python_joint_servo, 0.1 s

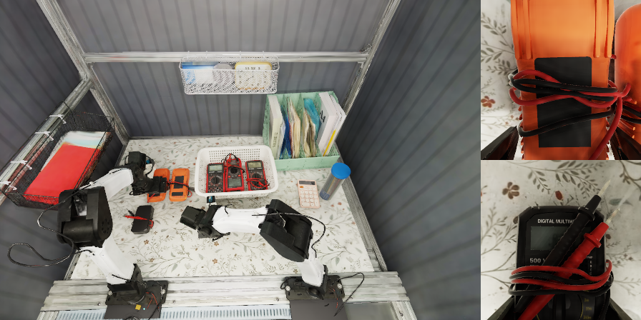R joints 66 116 79 -42 20 59, 218 48 28, 38 3 -93, 9 -100 1, 66. L joints 4 104 68 -36 3 1, 394 321 43, 31 -5 -95, 4 -100 6, 85. Camera -119 -49 873, 63 -1 -78, -3 -100 0
right.servo_j([1.145, 2.019, 1.373, -0.730, 0.350, 1.027])
right.gripper.move(0.066)
left.servo_j([0.078, 1.823, 1.186, -0.622, 0.050, 0.020])
left.gripper.move(0.085)

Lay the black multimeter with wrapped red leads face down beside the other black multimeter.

right.servo_j([1.129, 1.869, 1.310, -0.707, 0.292, 1.024])
right.gripper.move(0.025)
left.servo_j([0.089, 1.739, 1.257, -0.751, 0.158, -0.003])
left.gripper.move(0.087)
